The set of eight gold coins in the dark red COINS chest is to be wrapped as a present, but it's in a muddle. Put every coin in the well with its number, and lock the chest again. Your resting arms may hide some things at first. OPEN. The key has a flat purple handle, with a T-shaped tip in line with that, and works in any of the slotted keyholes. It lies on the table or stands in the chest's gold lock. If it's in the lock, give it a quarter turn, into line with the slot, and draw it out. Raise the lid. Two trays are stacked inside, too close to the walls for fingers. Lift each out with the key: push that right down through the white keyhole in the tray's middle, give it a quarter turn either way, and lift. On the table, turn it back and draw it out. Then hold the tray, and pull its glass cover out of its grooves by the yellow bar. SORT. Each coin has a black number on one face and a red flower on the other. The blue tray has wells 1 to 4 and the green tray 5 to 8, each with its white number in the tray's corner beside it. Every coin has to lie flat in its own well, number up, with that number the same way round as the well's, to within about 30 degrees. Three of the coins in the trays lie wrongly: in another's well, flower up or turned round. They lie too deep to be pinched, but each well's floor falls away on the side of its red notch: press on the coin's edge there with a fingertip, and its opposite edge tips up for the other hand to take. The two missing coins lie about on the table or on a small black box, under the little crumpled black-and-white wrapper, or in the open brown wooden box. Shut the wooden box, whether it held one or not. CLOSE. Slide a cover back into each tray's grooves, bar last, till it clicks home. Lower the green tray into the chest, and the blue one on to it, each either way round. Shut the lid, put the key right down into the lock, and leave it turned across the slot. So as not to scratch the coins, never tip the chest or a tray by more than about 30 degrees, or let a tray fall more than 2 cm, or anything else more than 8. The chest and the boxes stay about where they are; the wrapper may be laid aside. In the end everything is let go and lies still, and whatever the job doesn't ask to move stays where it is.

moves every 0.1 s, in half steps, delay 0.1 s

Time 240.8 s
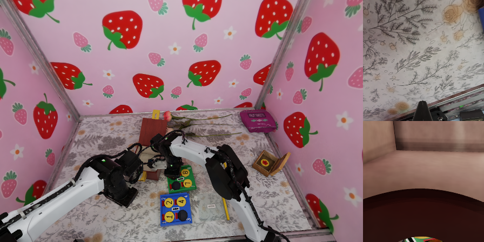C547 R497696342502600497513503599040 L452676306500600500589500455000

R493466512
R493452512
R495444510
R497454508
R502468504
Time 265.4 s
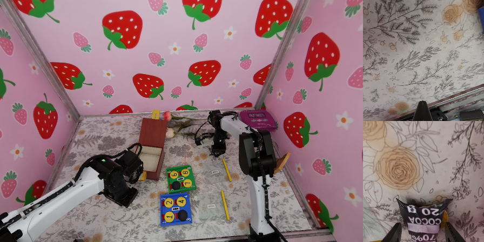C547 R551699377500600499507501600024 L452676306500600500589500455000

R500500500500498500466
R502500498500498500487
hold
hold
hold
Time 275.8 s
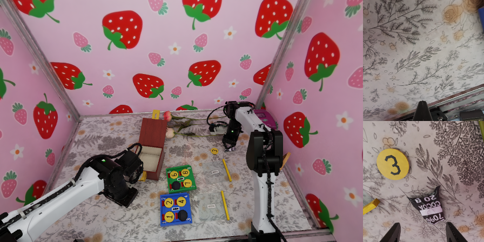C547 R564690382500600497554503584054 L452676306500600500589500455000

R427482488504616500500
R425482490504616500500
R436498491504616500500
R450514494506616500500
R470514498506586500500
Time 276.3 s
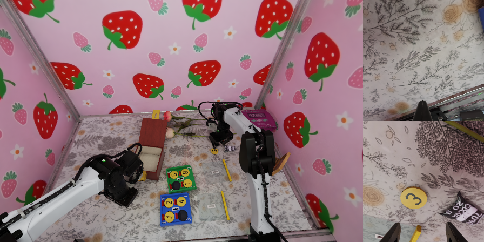C547 R551693378501600494596501530054 L452676306500600500589500455000

R483502507508556501500
R487488517512532503500
R487484515510518503500
R487484513510510503500
R487484511510506503500
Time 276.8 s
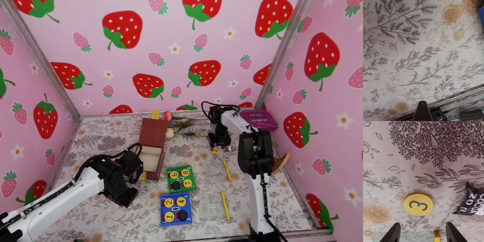C547 R550694379501600495599500512054 L452676306500600500589500455000

R487484511508504503500
R489486507506502502500
R494488504
R498492504
R500494504
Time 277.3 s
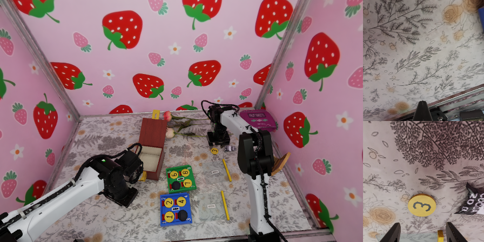C547 R549692380500600498599500510054 L452676306500600500589500455000

R500496502
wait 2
R498508502
R498518502
R498528502
R498534498
R498536494
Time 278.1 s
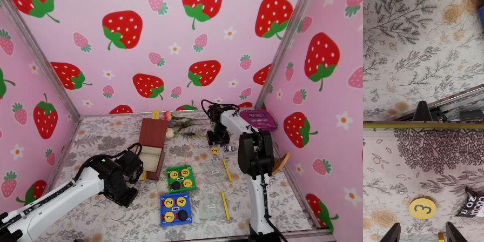C547 R549693381499600500599501510054 L452676306500600500589500455000

R499536492
R499538492
R501542490
R501542490
R501540490
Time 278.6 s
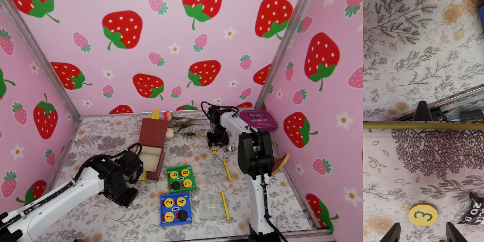C547 R549696381499600501599501510054 L452676306500600500589500455000

R501536490494498498500
R501534490494498498500
R501532488492498497500
R501530488492498497500
R503530486492498497500
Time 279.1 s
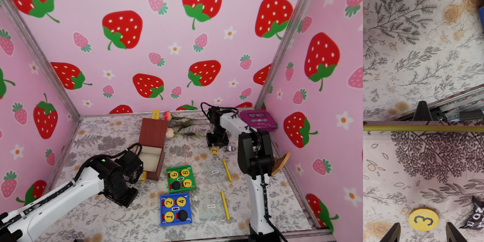C547 R548697381499600502599501510054 L452676306500600500589500455000

R503530486492498497500
R503528488492498497500
R501522492494500498500
R500518494
R500512496
R500506498
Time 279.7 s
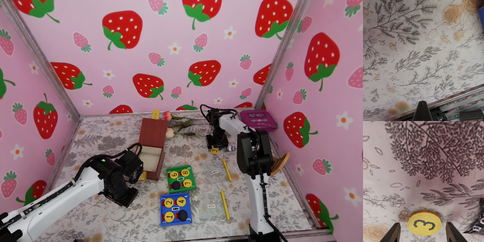C547 R548700380499600499599501511054 L452676306500600500589500455000

R502502500
hold
hold
hold
R500500500500500502460
R500500500500500502460
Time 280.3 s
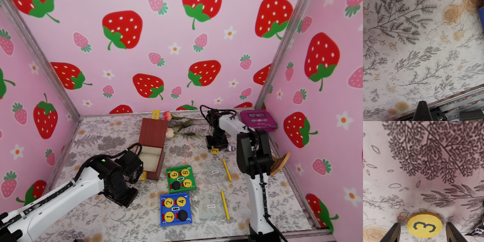C547 R548700380500600499599500511037 L452676306500600500589500455000

R500500500500500500464
R502500500500500500485
hold
hold
hold
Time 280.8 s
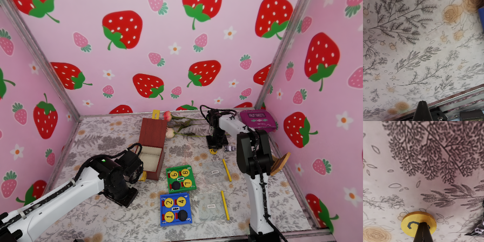C547 R548700380500600499599501511007 L452676306500600500589500455000

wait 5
R500500500500500500540
R500500500500500500540
R500500500500500500540
R500500500500500500516
R500500500500500500508
hold
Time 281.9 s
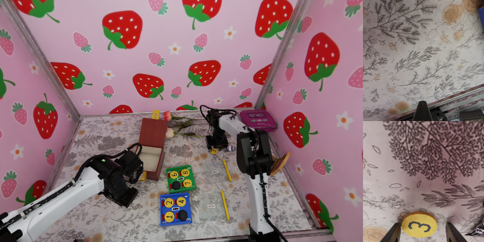C547 R548700380499600499599501511054 L452676306500600500589500455000

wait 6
R500458500
R500416500
R500416502
R500436500
R503466488
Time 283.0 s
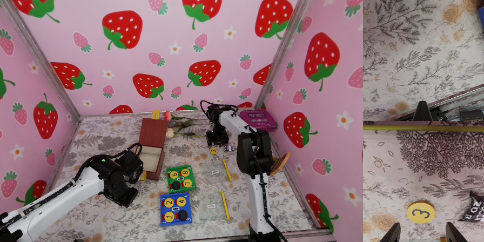C547 R548693381499600499599501511054 L452676306500600500589500455000

R503474488
R500474494
R500474498
R500474500
R500476504
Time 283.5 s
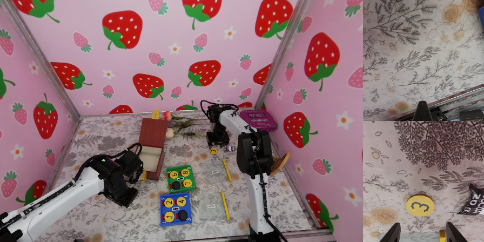C547 R548692379500600496599501511054 L452676306500600500589500455000

R498478506
R498484506
R500494506
hold
hold
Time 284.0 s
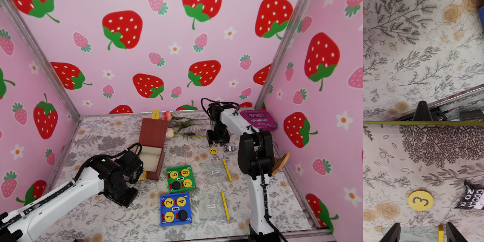C547 R548689380499600499599501511054 L452676306500600500589500455000

R500504500
R500506500
R500506500
R500504500
R500504500
R500504500
R500504500
R500504500
R498520500
R496534500
R496534498
R496540496
R494540498
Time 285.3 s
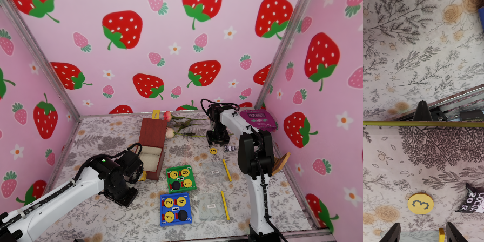C547 R548692380499600500599501511054 L452676306500600500589500455000

R494542498
R494540496
R494538496
R494540496
R494544494
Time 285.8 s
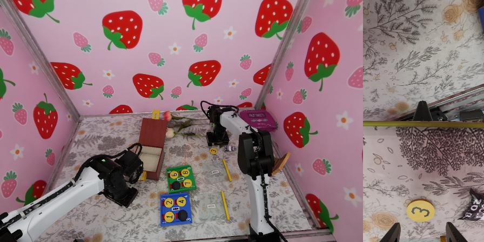C547 R548695381499600501599501511054 L452676306500600500589500455000

R495546492
R495544492
R495538492494500500500
R495534492494500500500
R497532490494500500500
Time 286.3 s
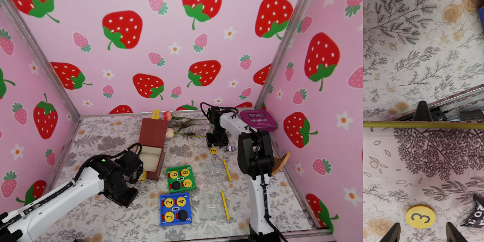C547 R548696381499600502599501511054 L452676306500600500589500455000

R497532490492500499500
R497532490492500497500
R497528490494500498500
R496516494
R496504498
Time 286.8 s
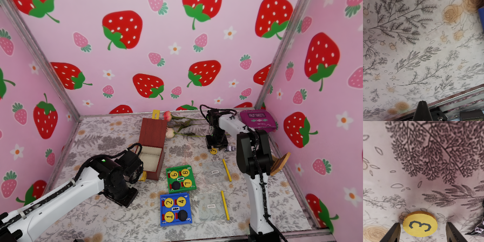C547 R548701380499600498599501511054 L452676306500600500589500455000

R498498502
hold
hold
R500498500500500500460
R500498500500500500460
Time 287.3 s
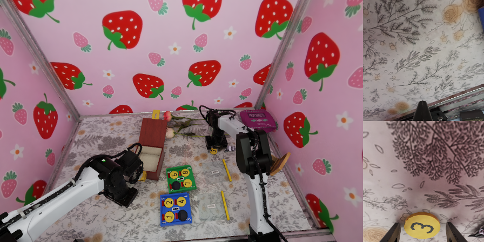C547 R547701380499600499599501511039 L452676306500600500589500455000

R500498500500500500462
R500498500500500500462
R500498500500500500462
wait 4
R500480500
R500464500
R500448502
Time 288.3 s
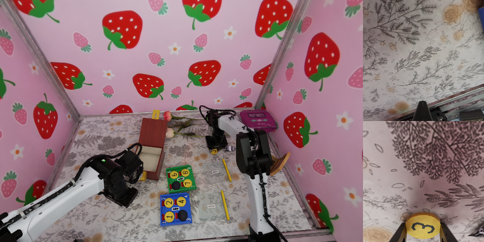C547 R547699380499600498599501511039 L452676306500600500589500455000

R500436504
R486432473500496500490
R472428442500494500490
R462440417500492500490
R459448411502490502490
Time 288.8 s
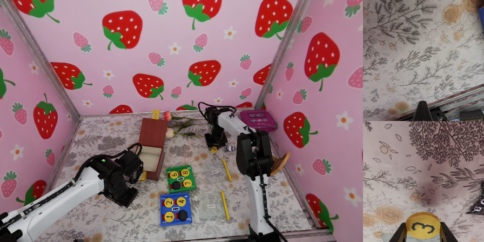C547 R544692374500600496599500514039 L452676306500600500589500455000

R462464421506492502490
R463478429506494502490
R461484433508494503490
R459482437510494505490
R459480435510494505490
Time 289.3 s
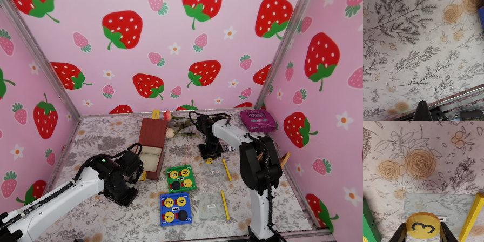C547 R535689354501600495598500522039 L452676306500600500589500455000

R459480435510494505490
R459482437510496505490
R459484435508496505490
R459486433508496505490
R461486435506496504490
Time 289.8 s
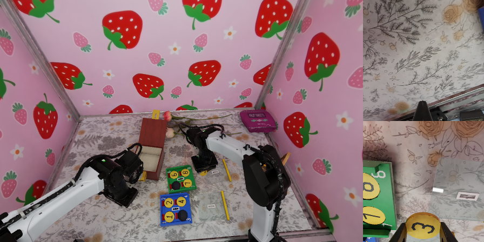C547 R527688339502600496596500529039 L452676306500600500589500455000

R461486431506496504490
R459488431506496504490
R461488431506496504490
R461488429506496504490
R461490429506496506490
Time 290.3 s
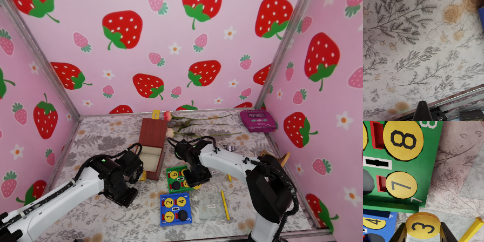C547 R518688323502600497593499536039 L452676306500600500589500455000

R463490431504498506490
R461490431504498504490
R463490435504498504490
R467492437504498504490
R478492452
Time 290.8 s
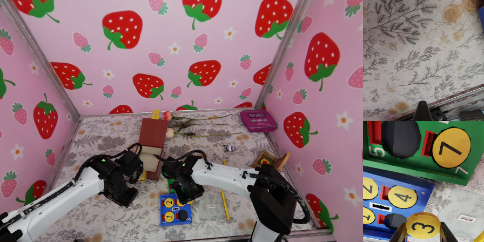C547 R511688309502600497591499541039 L452676306500600500589500455000

R483498467504502506490
R486504475504502506490
R488508479
R487506481
R489504487502500506490
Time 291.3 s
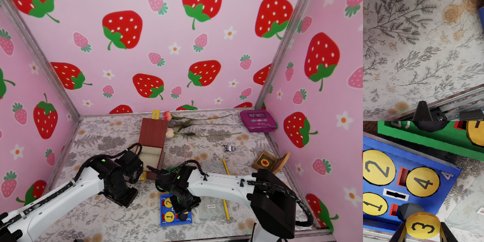C547 R508690303502600498591499542039 L452676306500600500589500455000

R491504489
R491506489
R491508485502498502490
R491508485
R495506490
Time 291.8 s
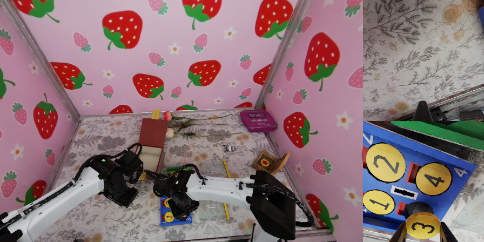C547 R506690300500600499590500544039 L452676306500600500589500455000

R500506498
R502506500
R504506500
R504506500
R502506500
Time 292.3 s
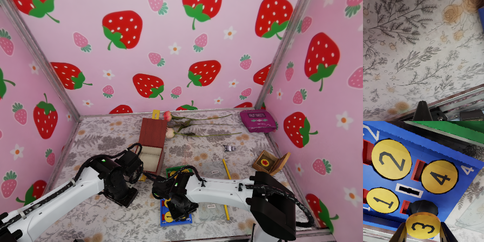C547 R506691300500600498590500543039 L452676306500600500589500455000

R500502502
hold
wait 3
R502506500
R500512500
R500514498
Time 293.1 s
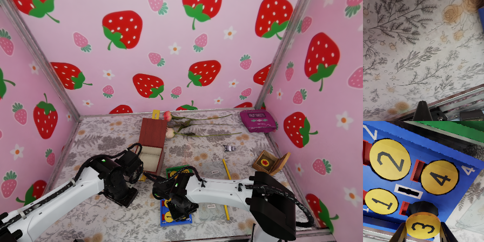C547 R506692300500600499590501543039 L452676306500600500589500455000

R498516498
R498516498
R496514498
R498510498
R496504500
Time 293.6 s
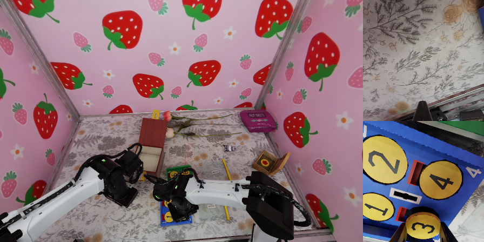C547 R506694299500600499590500543039 L452676306500600500589500455000

hold
hold
hold
R500500500500500500514
R500500500500500500507
R500500500500500500506
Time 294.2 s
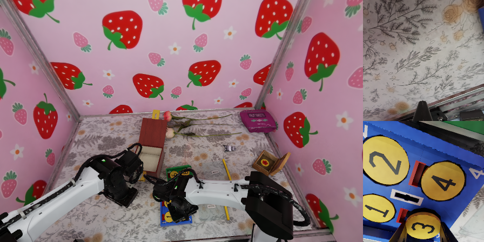C547 R506695299500600499590500543047 L452676306500600500589500455000

hold
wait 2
R500472500
R500444500
R498444500
R498454500
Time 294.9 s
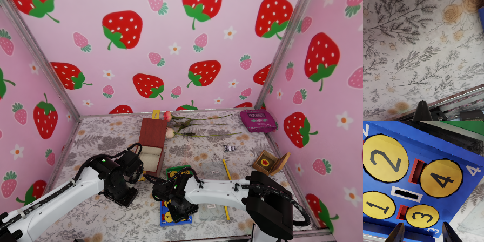C547 R505691299501600498590500543046 L452676306500600500589500455000

R504470498
R506478498
R502480500
R500480500
R498480502
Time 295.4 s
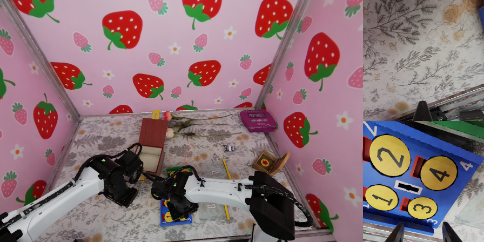C547 R506689299501600498590500543046 L452676306500600500589500455000

R496486502
R498494502
hold
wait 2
R531478518500498500500
R560454535500496500500
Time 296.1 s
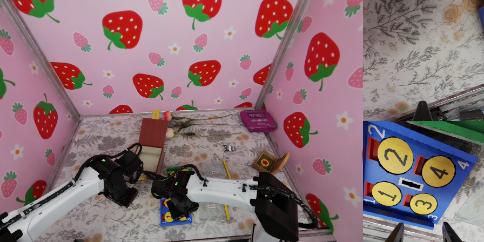C547 R506687299500600499590501543046 L452676306500600500589500455000

R600456558500490500500
R631476572498484498500
R647504571496478494500
R647516567495472492500
R639514567496466494500
